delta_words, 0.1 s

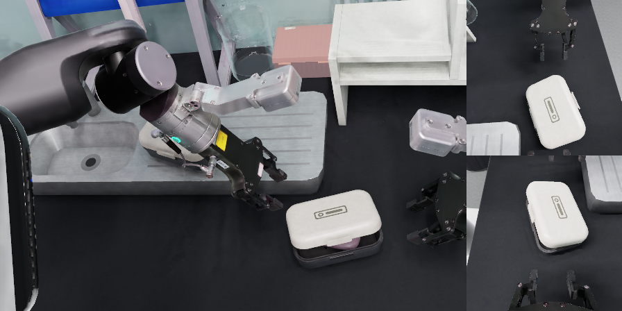R 101 691 401, -69 71 11, 17 0 99, 41. L -87 652 455, 49 87 -8, -17 0 -99, 41. Camera 760, -17 77 61, 98 22 0

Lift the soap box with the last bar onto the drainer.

R left 1 up 1 away 1 tipaway 0 close 1 L left 39 down 24 near 5 ccw 1 close 1
